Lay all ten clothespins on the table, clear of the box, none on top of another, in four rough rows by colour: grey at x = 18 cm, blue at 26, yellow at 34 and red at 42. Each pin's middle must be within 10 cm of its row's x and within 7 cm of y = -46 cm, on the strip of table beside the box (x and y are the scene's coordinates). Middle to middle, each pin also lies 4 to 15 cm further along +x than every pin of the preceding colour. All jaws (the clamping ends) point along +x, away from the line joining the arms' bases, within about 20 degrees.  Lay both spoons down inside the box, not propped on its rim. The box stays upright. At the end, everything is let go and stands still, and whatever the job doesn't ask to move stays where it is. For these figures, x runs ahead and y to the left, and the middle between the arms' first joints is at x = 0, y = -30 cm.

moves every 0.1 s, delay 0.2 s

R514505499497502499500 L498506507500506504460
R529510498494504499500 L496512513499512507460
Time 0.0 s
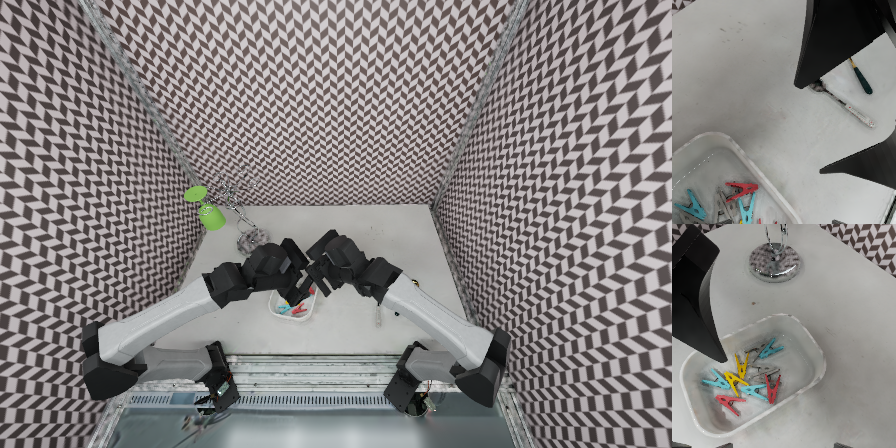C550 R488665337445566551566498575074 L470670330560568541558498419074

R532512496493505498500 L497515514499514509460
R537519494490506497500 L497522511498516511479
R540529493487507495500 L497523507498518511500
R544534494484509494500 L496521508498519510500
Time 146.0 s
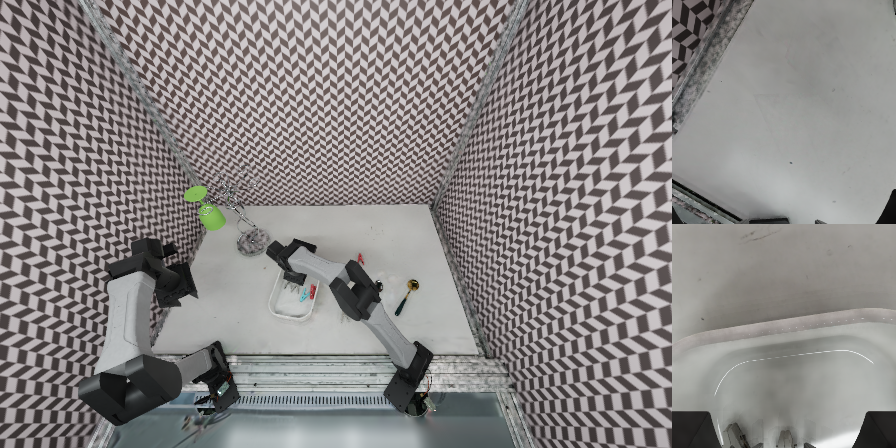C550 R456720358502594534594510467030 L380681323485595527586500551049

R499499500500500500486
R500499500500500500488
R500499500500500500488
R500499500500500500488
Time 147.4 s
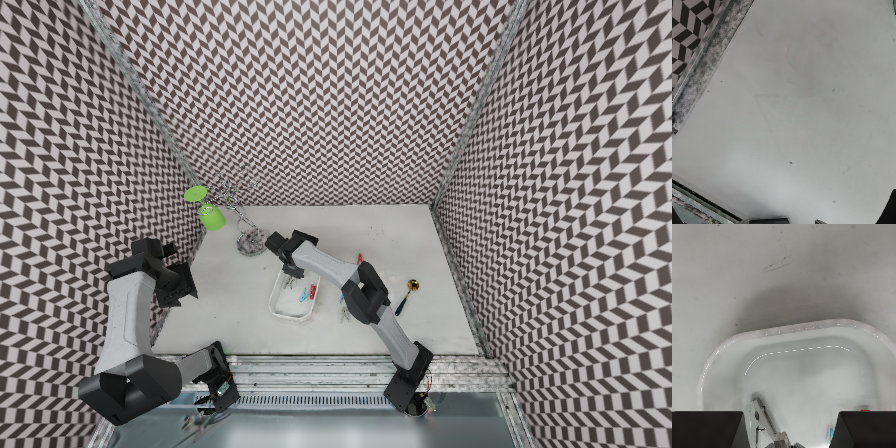C550 R456704358496592539593518467013 L380681323485595527586500551049

R498479501503500505490
R498478501503500505490
R498479501503500505490
R498479501503500505490
R498481501503500504490
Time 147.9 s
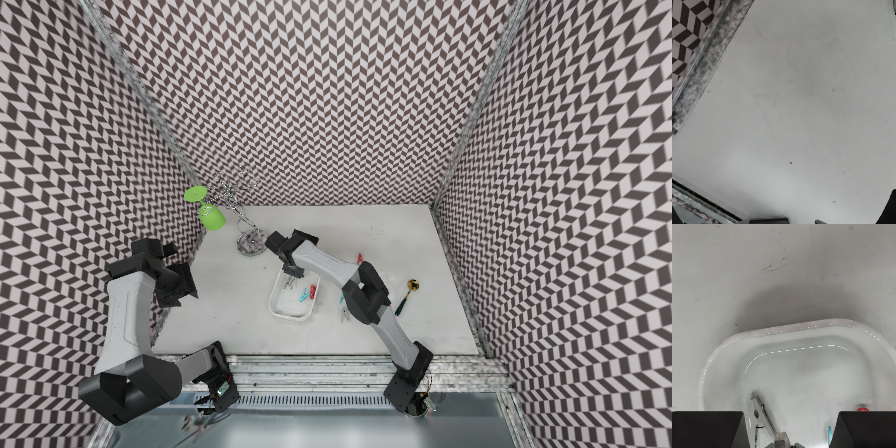C550 R456704358496592538593518467013 L380681323485595527586500551049

R499487501502500503490
R499496500
hold
R500503500
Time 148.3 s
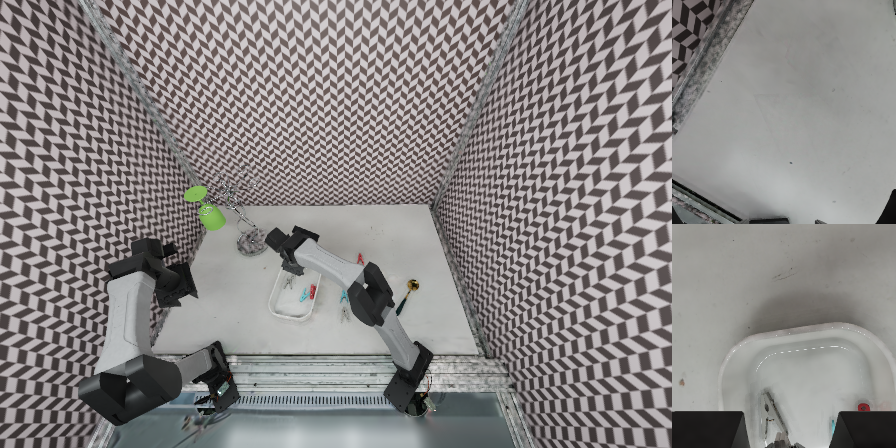C550 R456698358492591541592522468013 L380681323485595527586500551049

R500503500
R500503500
R500503500
R500503500
R500503500
R500503499
R500503499
R500503499
R500503499
R500503499
R500503500
R501503500
R501503500
R501503500
R501503499
R501503499
R514498493499499498490
R527493487498498496490
R527488488498498497490
R530475490501497499490
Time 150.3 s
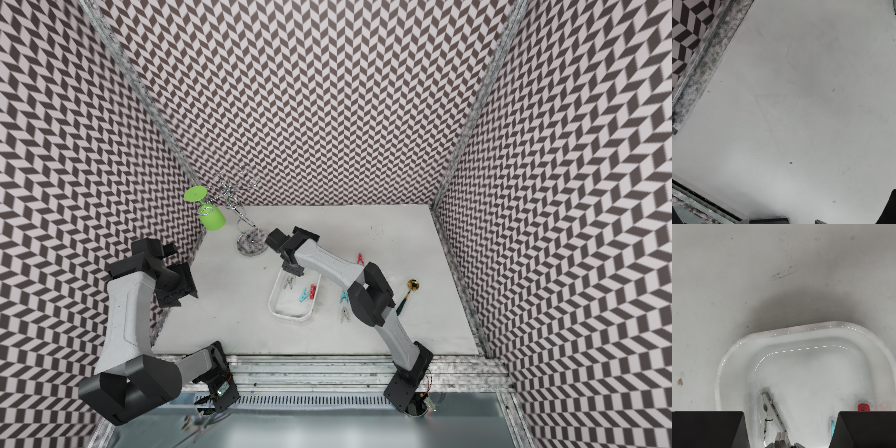C550 R457700357494592540592520468013 L380681323485595527586500551049

R535471488502496500490
R537474486501496499490
R537481486501495499490
R539490484500494498490
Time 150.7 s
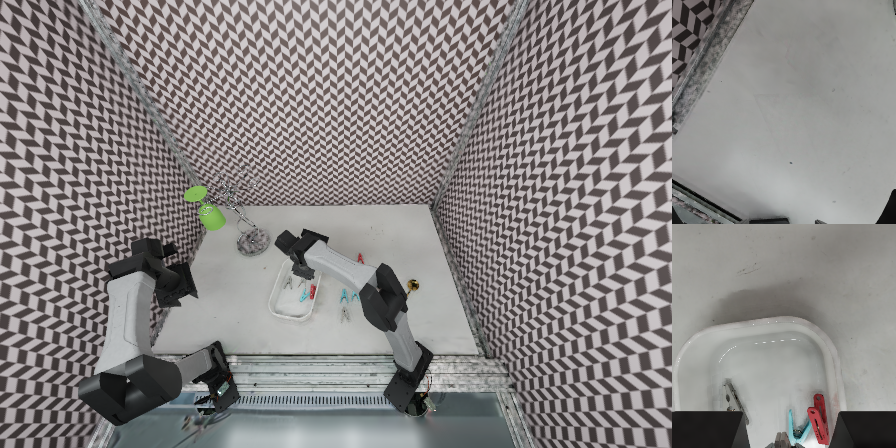C550 R468697352496592538594517469013 L380681323485595527586500551049

R540496482500494497490
R539500483500494496490
R538503484500493497490
R536505485500493497490
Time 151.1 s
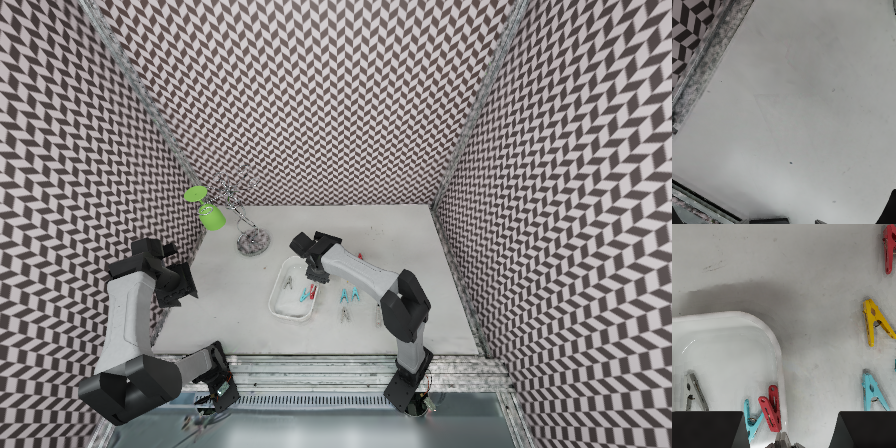C550 R480695347497593537595513473013 L380681323485595527586500551049

R537507485499493496490
R537508484499493496490
R532506486499494497490
R533506486500494497490
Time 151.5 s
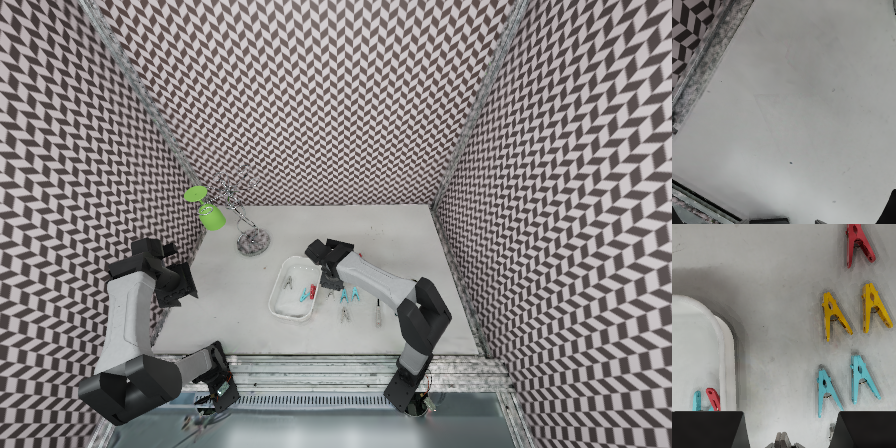C550 R492699341499594535597509477013 L380681323485595527586500551049

R534507486500493497490
R529505488500494497490
R529507488500494498490
R530510488500494498490
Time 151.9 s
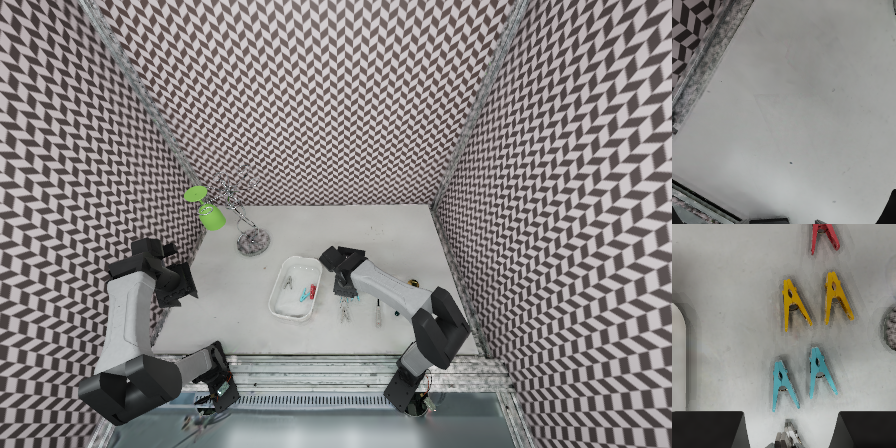C550 R504703336502594533598505482013 L380681323485595527586500551049

R533514485499494497490
R531516486499494497490
R525518489499494497490
R521519490499494497490
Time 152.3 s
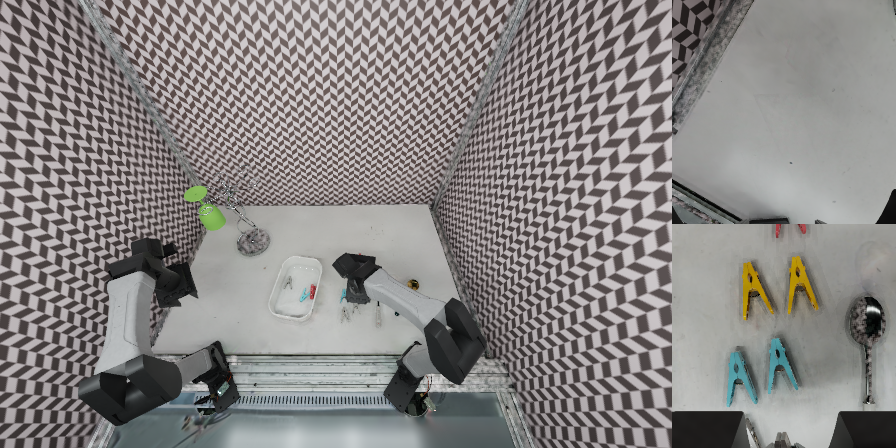C550 R513708332503595532599502485013 L380681323485595527586500551049

R513513494500495498490
R510512495499496498490
R506511497499497499490
R506512497498498498490
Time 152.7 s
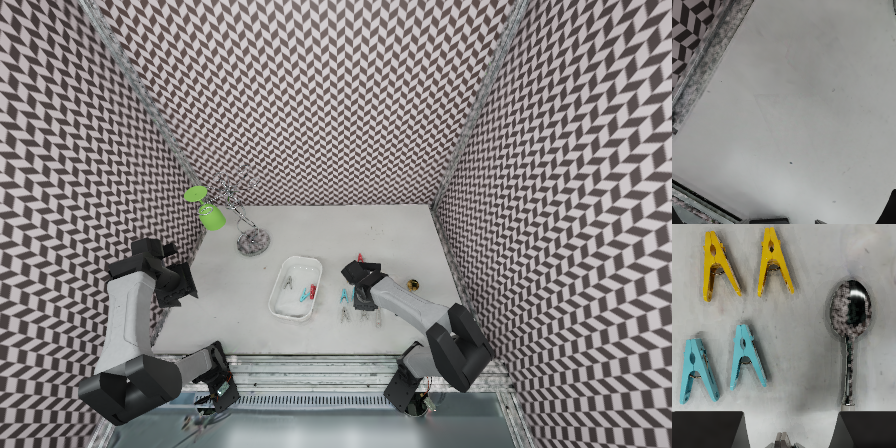C550 R519714329504595531599499489013 L380681323485595527586500551049

R506513496497498498490
R506512497497499498490
R505512497498499498490
R503511498
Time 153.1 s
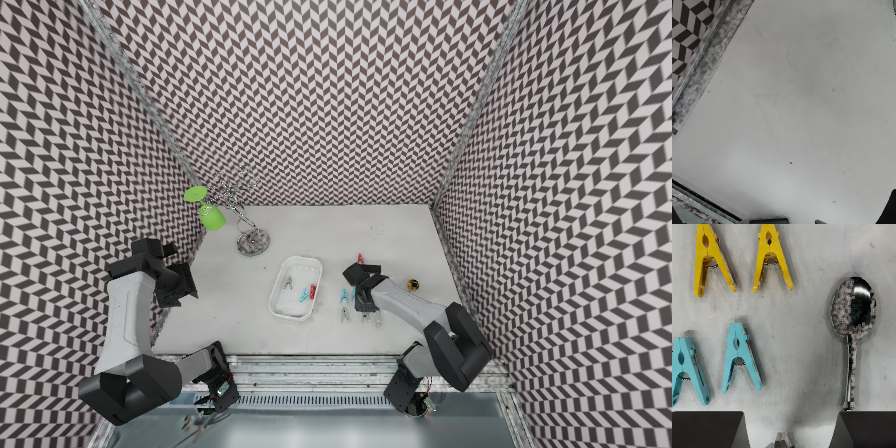C550 R520718329504595530600499491013 L380681323485595527586500551049

R502511498
R503509497
R502507499500499499490
R501506501502499500490
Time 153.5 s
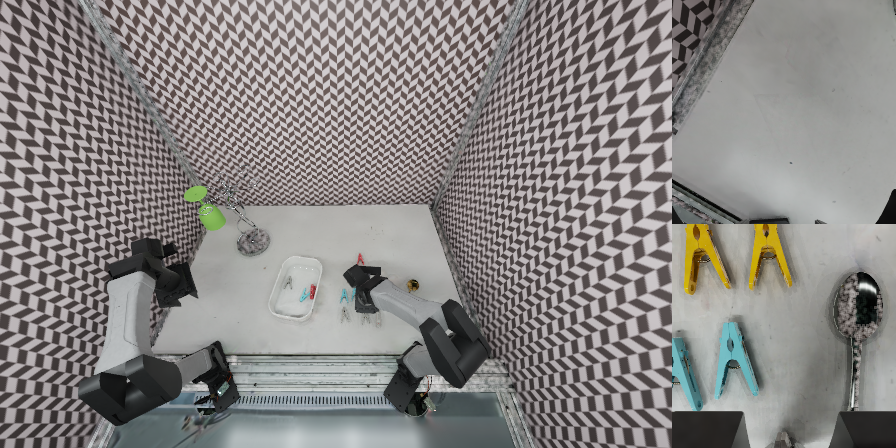C550 R521720329504595530600499491013 L380681323485595527586500551049

R502506499
R503506497
R504505496
R504505496
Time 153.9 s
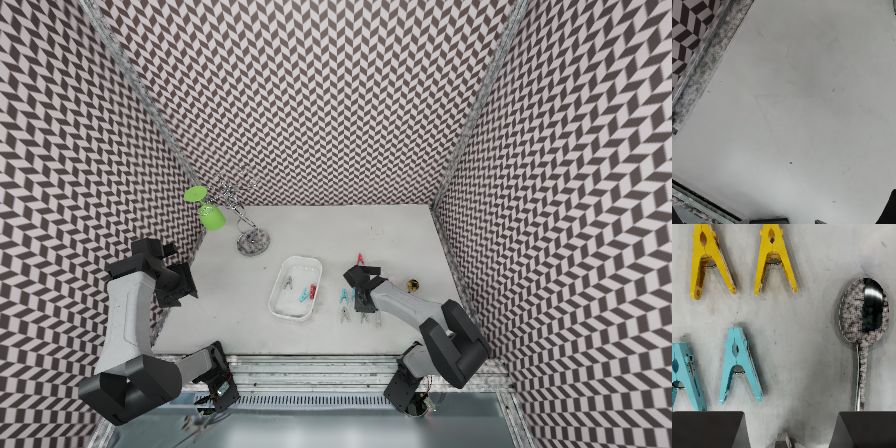C550 R520721330502595533600501491013 L380681323485595527586500551049

R504505496
R504505496
R504505496
R504505496
R504505496498500498514
R504505496498500498514
R504505496499499498514
R502503498
R503502499
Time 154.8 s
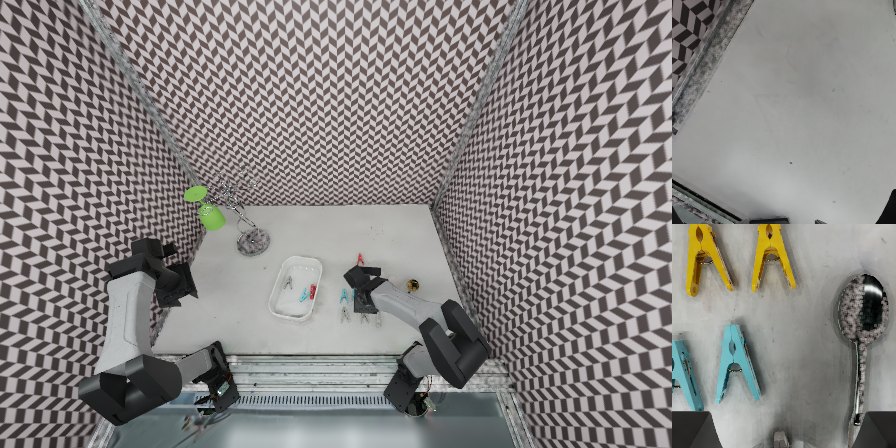C550 R520721329502595532600501491028 L380681323485595527586500551049

R503502499
R503502499
R499488503504500502500
R496473507509500505500
R496469507510500506500
R497471506509500505500
R491468507505499501500
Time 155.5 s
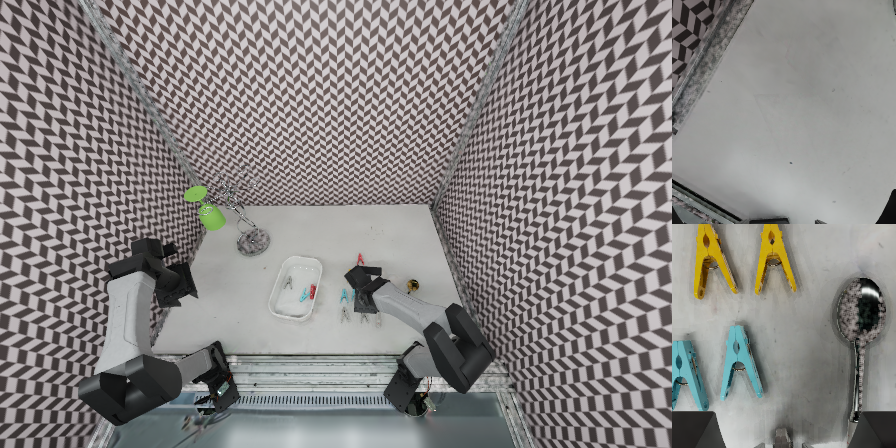C550 R520719330500594535600504491027 L380681323485595527586500551049

R484460508503498498500
R463451518507496500500
R447450525509495502500
R447460522508496502490
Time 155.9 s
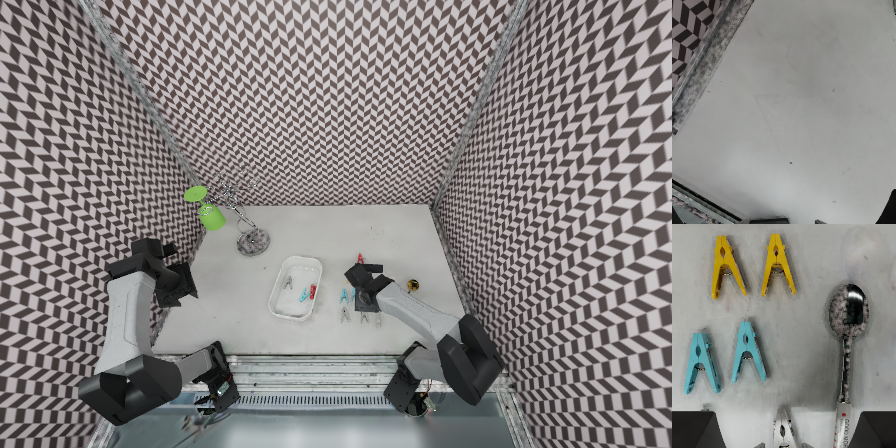C550 R518711329500593536600502494027 L380681323485595527586500551049

R453468519506497502490
R458473517506497502500
R457473516506497502500
R456472515506496501500
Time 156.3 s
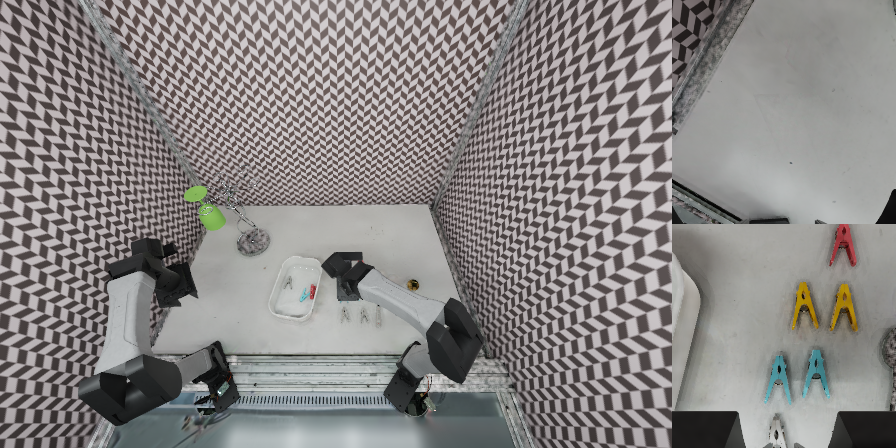C550 R503701335496591541600503502017 L380681323485595527586500551049

R457473515506496501500
R457473515506496502500
R457474515506496502500
R461476513505496502500
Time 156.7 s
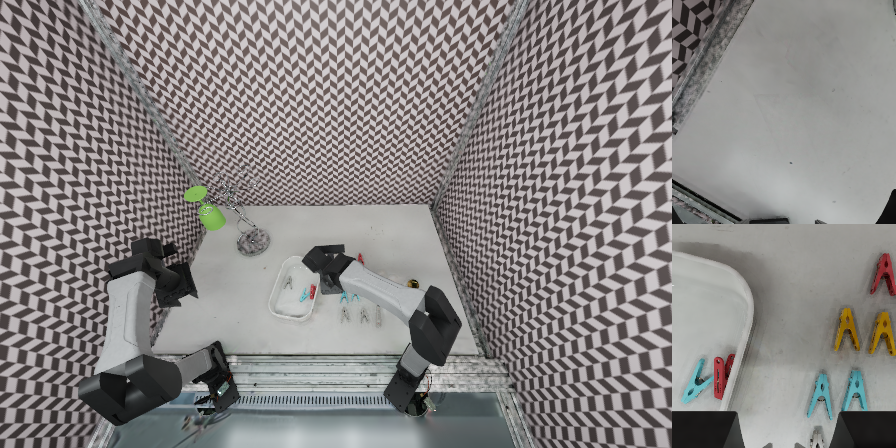C550 R490695339494590543600503508016 L380681323485595527586500551049

R459480512505495501500
R458482512505494500500
R464486510505495500500
R464490510505495500500
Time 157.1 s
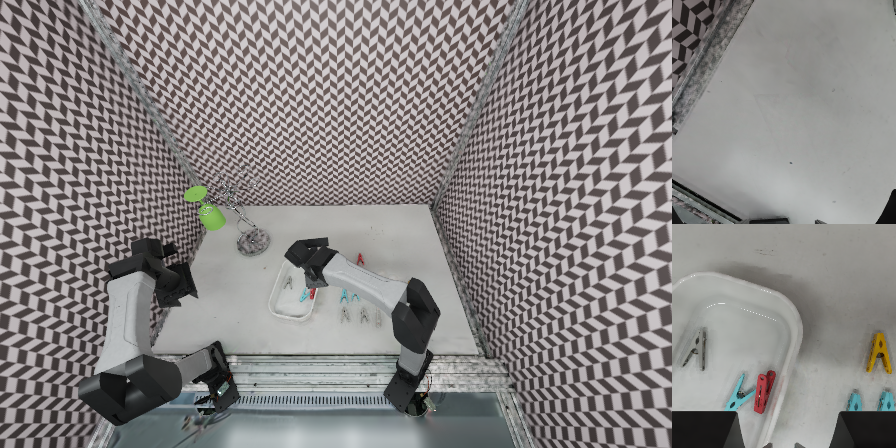C550 R478691343491589545599503513016 L380681323485595527586500551049

R462493511505495500500
R458499513505495500500
R460504510505494500500
R463505510505495500500
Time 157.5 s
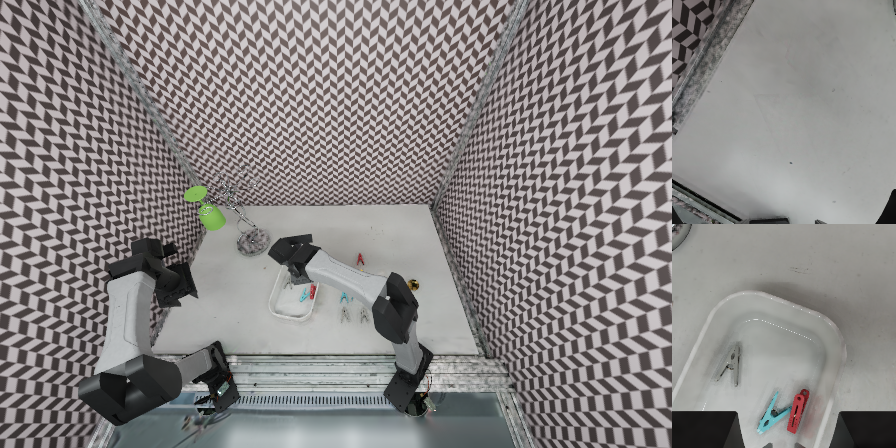C550 R466691346489587547598502518016 L380681323485595527586500551049

R463503511505496502500
R465503512505496503500
R470504511504497503500
R479500507503498502500
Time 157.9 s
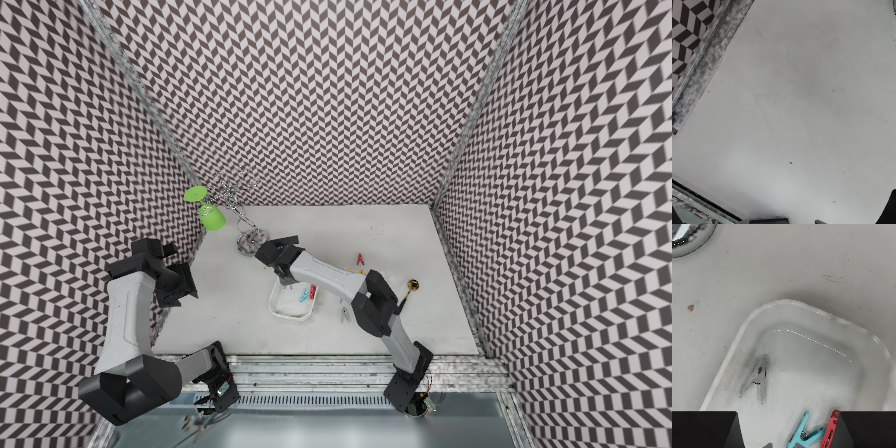C550 R456697349488587548598501522016 L380681323485595527586500551049

R485502504502498502500
R488502503502498502500
R489504502
R493505500
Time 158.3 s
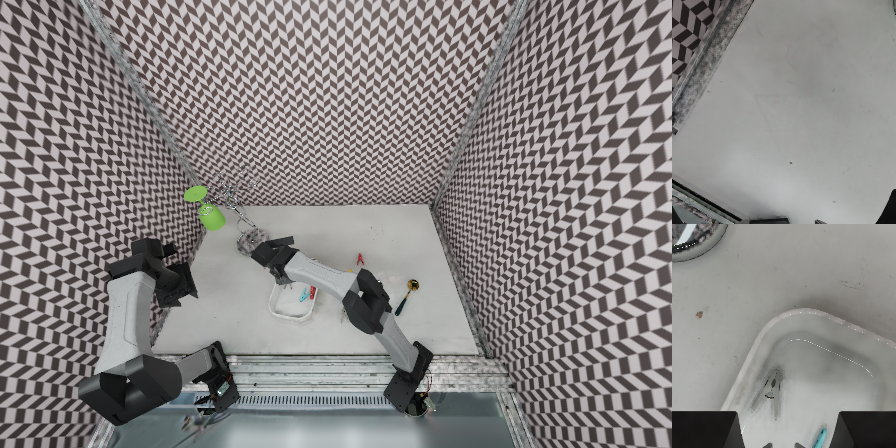C550 R452700351487586549597502523016 L380681323485595527586500551049

R496509498
R498512497499499498500
R500514496498499497500
R500514496498499497500
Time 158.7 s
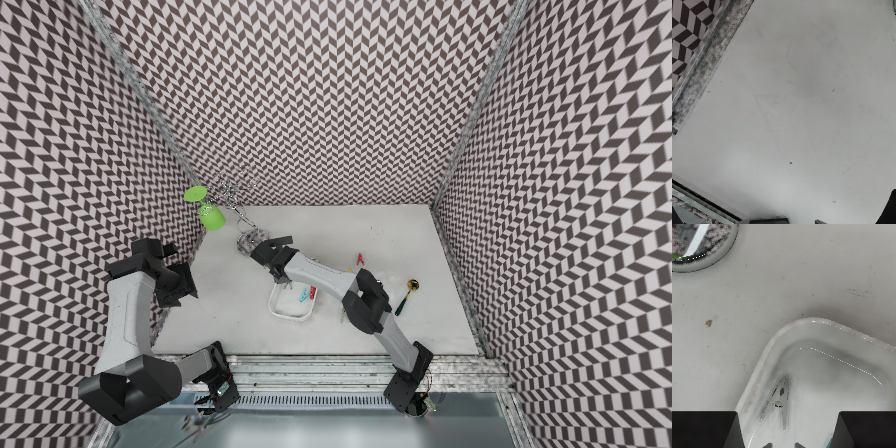C550 R450700353485585550597504523016 L380681323485595527586500551049

R501514495498499497500
R500513496499499498500
R498510497
R498507497
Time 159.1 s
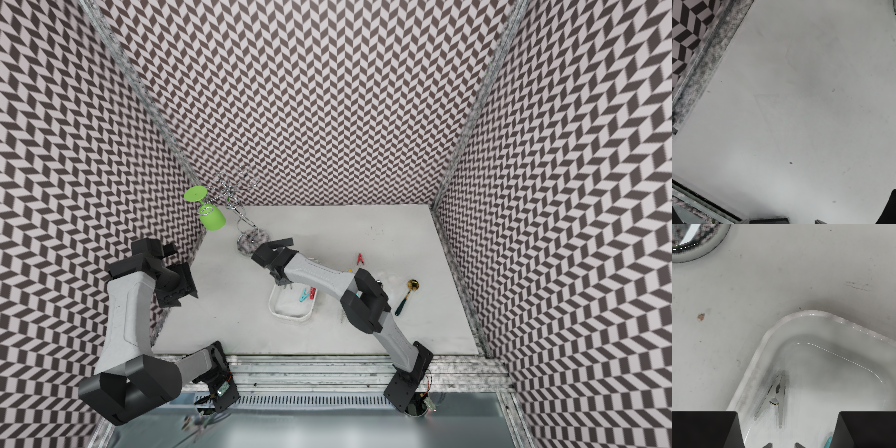C550 R451703352487586549597502523016 L380681323485595527586500551049

R498505497
R498505497
R498504497
R497503497
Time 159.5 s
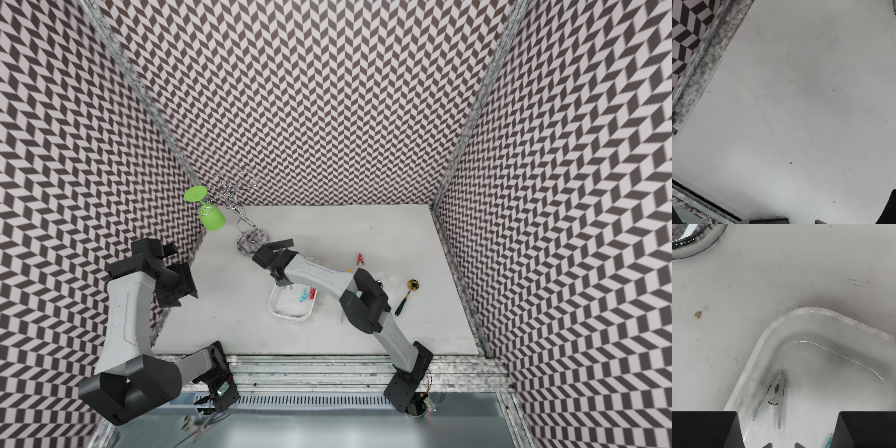C550 R451704352487586549597502523016 L380681323485595527586500551049

R497503497
R497503497
R498501498
R498499500
R499498501
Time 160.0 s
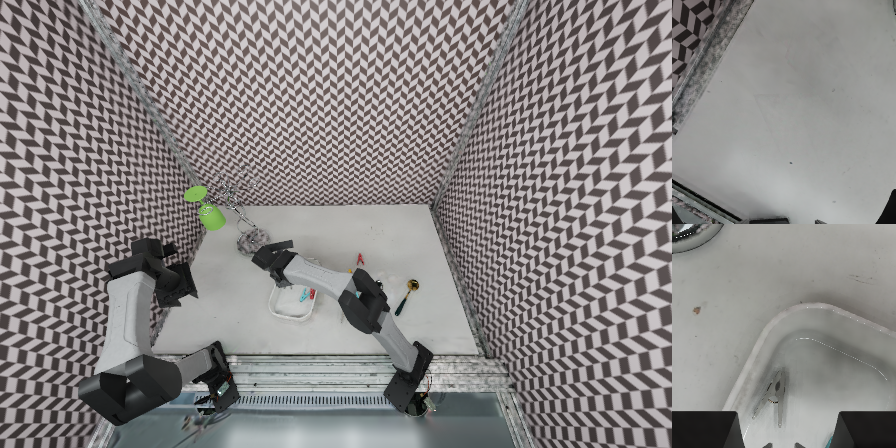C550 R451706351487587549597501524016 L380681323485595527586500551049

R499498501
R499498501
R499498501
R499498501
R499498501
R499498501
R499498501
R499498501
R499498501
R499498501
R499498501
R499498501
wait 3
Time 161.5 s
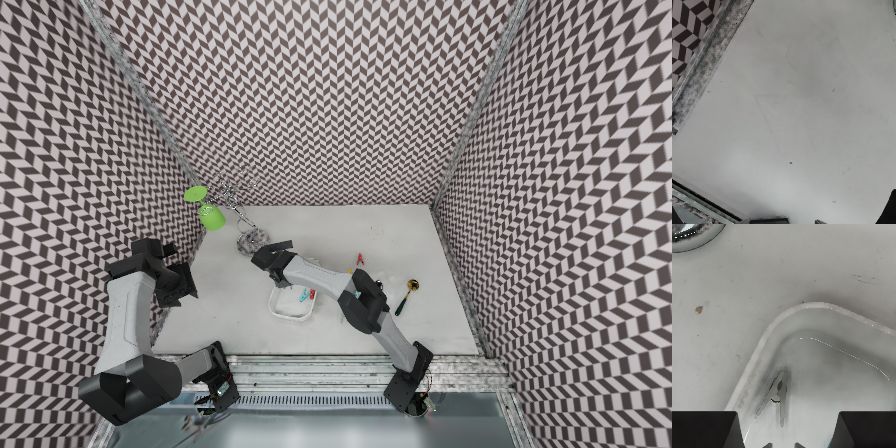C550 R450705351487586549597501524016 L380681323485595527586500551049

hold
R502507505500502500500
R502513509500503500500
R503517511500504501500
R504518508499504500500
R507518506499504499500
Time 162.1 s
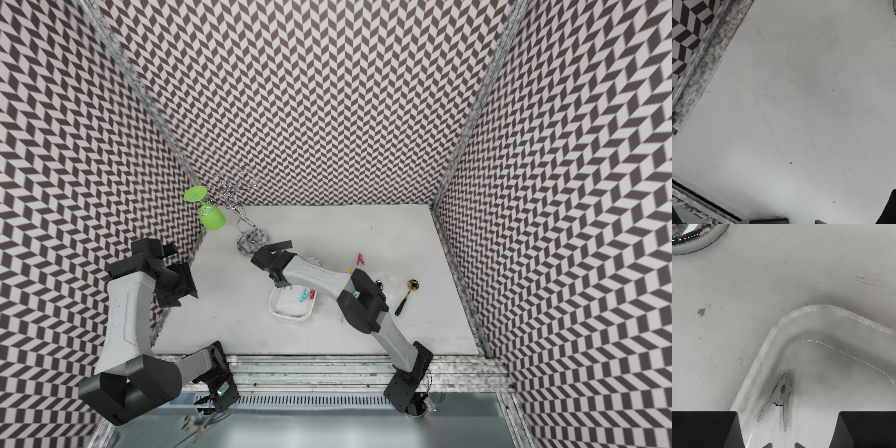C550 R449707352486586549597502524016 L380681323485595527586500551049

R508520505498503498500
R509520504498503498500
R510520502498503497500
R510520500498502497500
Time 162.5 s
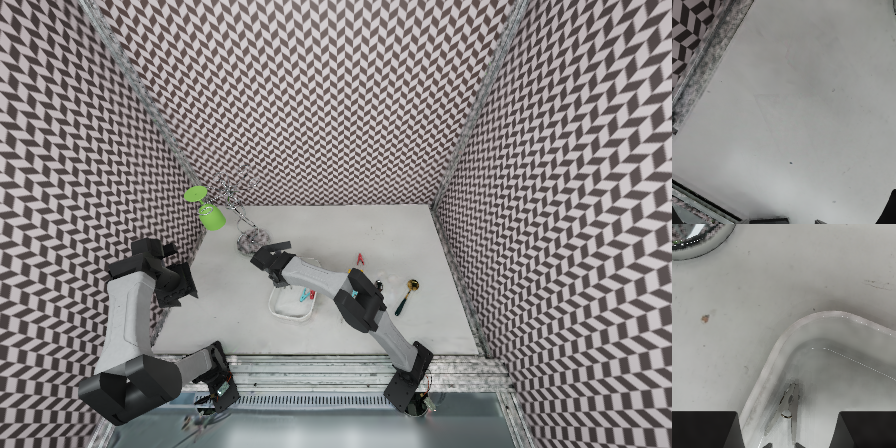C550 R447709353485585550597503524016 L380681323485595527586500551049

R509520499498502497500
R510520498498502497500
R510517498498502497500
R510515498498502497500
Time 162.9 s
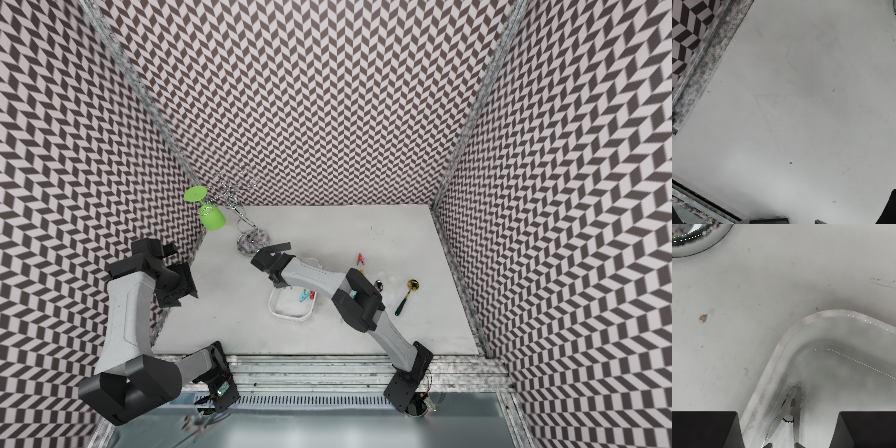C550 R447711354485585550597504524016 L380681323485595527586500551049

R510513498498502497500
R510513499498502497500
R510513499498502497500
R510513499498502497500
R509511499
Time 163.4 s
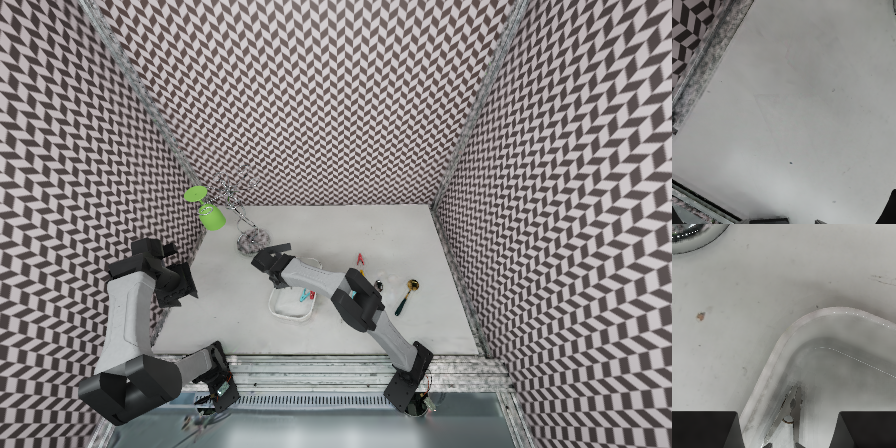C550 R447712354485585550597503523016 L380681323485595527586500551049

R506507500
R503502502
R502500503
R501499502
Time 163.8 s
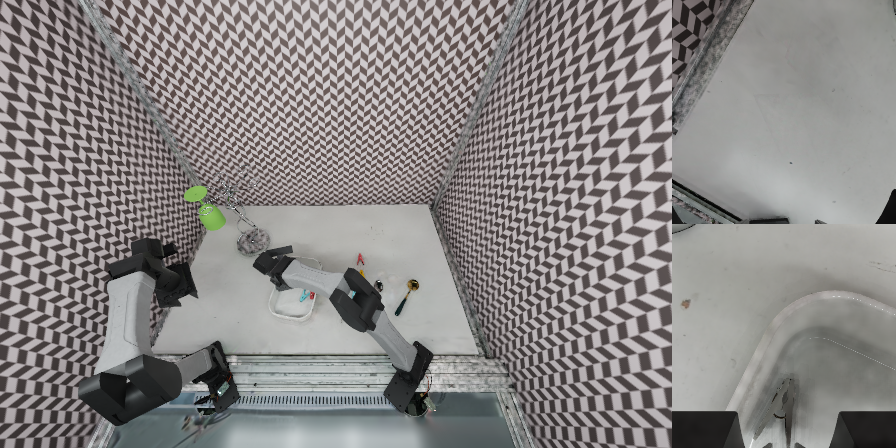C550 R449715352488587548597501523016 L380681323485595527586500551049

hold
hold
hold
hold
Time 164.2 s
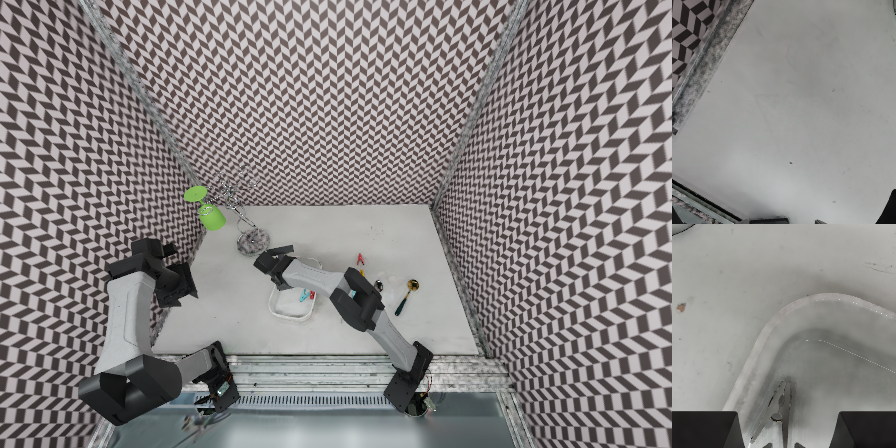C550 R449715353488587549598501522016 L380681323485595527586500551049

R500503500
R500506499
R500508499
R501508499499500499500
R500509499
R500509499499500498500
